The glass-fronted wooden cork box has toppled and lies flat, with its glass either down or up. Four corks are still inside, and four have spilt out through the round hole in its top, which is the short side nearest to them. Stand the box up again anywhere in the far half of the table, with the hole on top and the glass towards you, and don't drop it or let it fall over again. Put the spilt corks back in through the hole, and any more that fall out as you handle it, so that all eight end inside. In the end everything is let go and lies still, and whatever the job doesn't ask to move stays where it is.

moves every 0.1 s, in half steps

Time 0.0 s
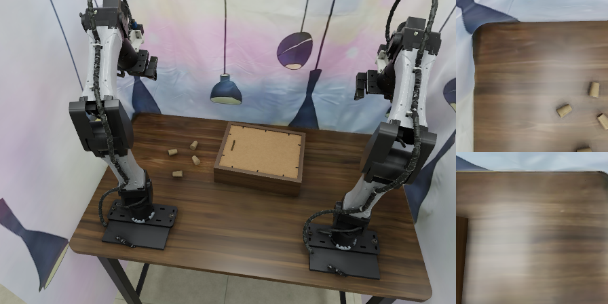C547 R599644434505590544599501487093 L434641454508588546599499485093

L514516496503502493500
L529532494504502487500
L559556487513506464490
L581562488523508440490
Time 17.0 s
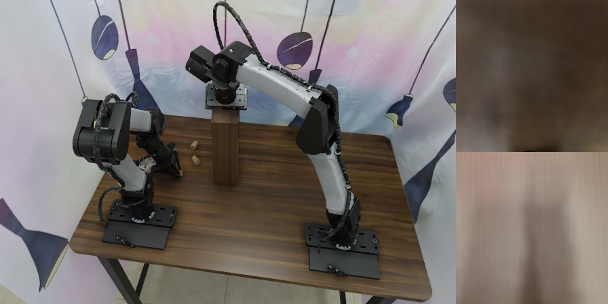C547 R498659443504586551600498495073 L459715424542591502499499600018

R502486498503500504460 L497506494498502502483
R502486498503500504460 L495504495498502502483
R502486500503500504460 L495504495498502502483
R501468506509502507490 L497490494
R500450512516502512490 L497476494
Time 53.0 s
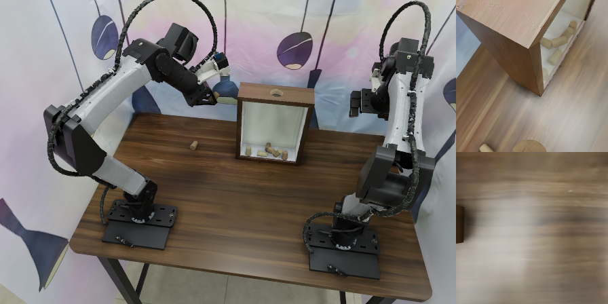C547 R595651424505589544599501488092 L492643433561573530539505408019

L657364525525496423490
L650412540517496439490
L641456554510494458490
L605486551504492475490
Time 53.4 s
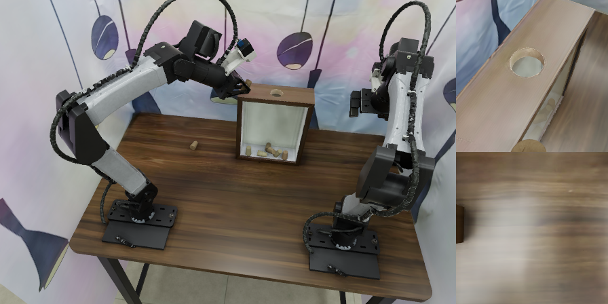C547 R595651424505589544599501488092 L514638436576558530537500407019

L577492539502492484490
L540472526506492483490
L523458517510494482490
L512452512510494482490
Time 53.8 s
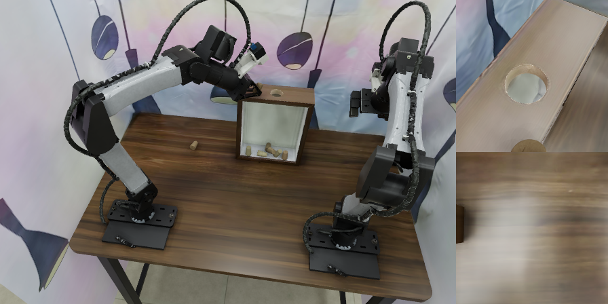C547 R595651424505589544599501488092 L520641439576558530538497408019

L510454511510496484490
L510456511510496486490
L509456509510496486490
L507458509510496486490
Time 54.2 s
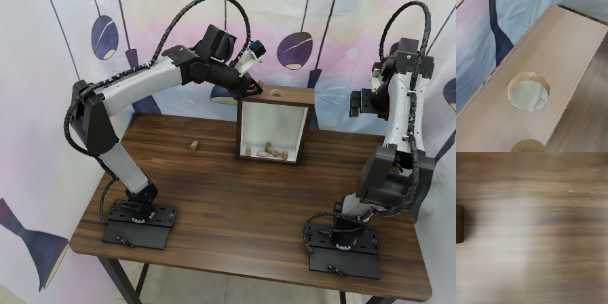C547 R595651424505589544599501488092 L521640440577556531539498408019

L505464505508496489490
L503472504505498491490
L500480500503500495490
L498486498
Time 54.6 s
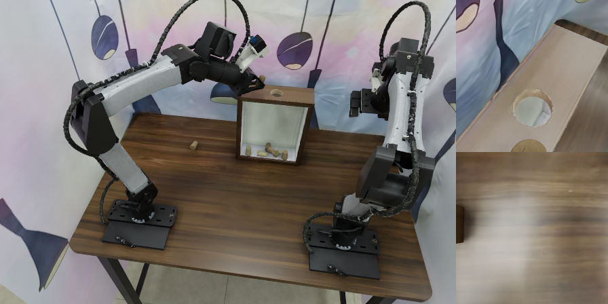C547 R595651424505589544599501488092 L522636441579552534540498408019

L495494497
L495502497
L498506498
L500508498
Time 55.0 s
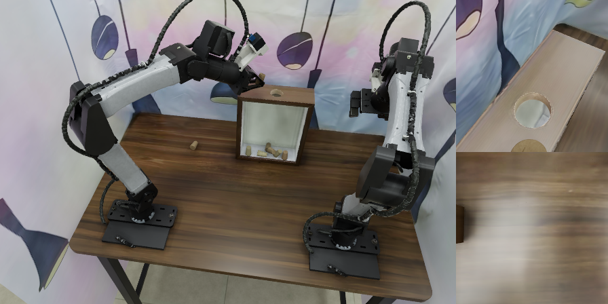C547 R595651424505589544599501488092 L522635440579551534540499408019

L500508498
L500508500
L500508500
L500508500
L500508498
L500508498
L500508498
L500508500
L500506500
L500506500
L515506504
L530506512
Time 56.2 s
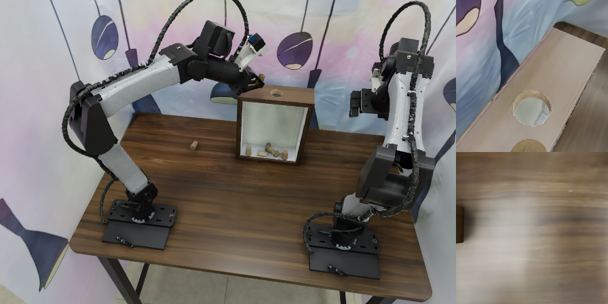C547 R595651424505589544599501488092 L522635440579552533540498408019

L552514525
L572516534
L572518536503498495490
L566516537505496493490
